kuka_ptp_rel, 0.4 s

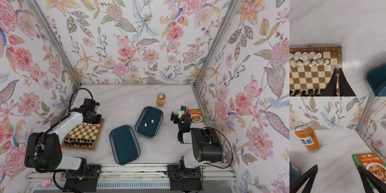R joints -2 89 16 53 4 -1, 369 -328 89, 94 -10 -34, -9 -99 4, 95. L joints -6 83 52 -40 1 0, 307 272 82, 32 -4 -95, -11 -99 0, 7. Camera -120 -60 882, 63 -1 -77, 0 -100 1

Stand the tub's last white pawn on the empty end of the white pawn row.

L: PTP_REL {A1 1.10, A2 1.27, A3 -1.09, A4 1.36, A5 -0.19, A6 -0.18}
L: GRIP(3.7)
